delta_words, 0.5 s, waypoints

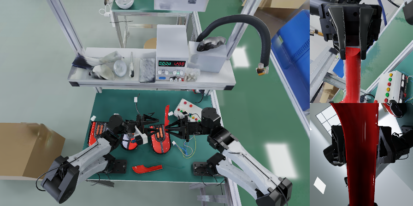R 63 694 268, -98 19 3, 15 85 -50, 18. L 13 727 298, 100 -3 6, 6 84 -54, 55. Camera 971, 1 86 50, 100 -1 0

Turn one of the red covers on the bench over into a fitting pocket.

R right 0 close 6 L right 26 up 6 away 14 tipaway 2 tipright 1 close 1
